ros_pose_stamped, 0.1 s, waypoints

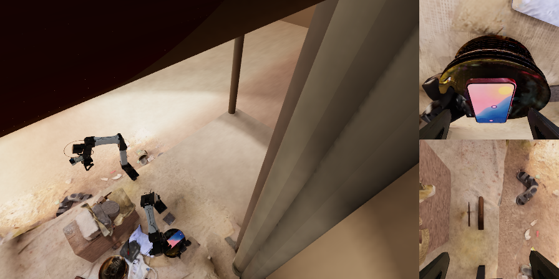R 277 -277 466, 49 -2 -87, -2 -100 1, 92. L 137 568 172, -21 8 -97, -6 -100 -7, 91. Camera 201 1102 1818, -47 -48 -74, -72 70 0
right_pose: {position: {x: 0.2772, y: -0.2773, z: 0.4664}, orientation: {x: 0.967, y: -0.009, z: 0.256, w: 0.010}}
right_gripper: {position: 0.0922}
left_pose: {position: {x: 0.1372, y: 0.5680, z: 0.1719}, orientation: {x: -0.993, y: 0.025, z: 0.107, w: 0.038}}
left_gripper: {position: 0.0910}

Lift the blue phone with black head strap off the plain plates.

right_pose: {position: {x: 0.2772, y: -0.2774, z: 0.4665}, orientation: {x: 0.967, y: -0.010, z: 0.256, w: 0.010}}
left_pose: {position: {x: 0.1296, y: 0.5650, z: 0.1669}, orientation: {x: -0.993, y: 0.022, z: 0.108, w: 0.039}}
left_gripper: {position: 0.0918}
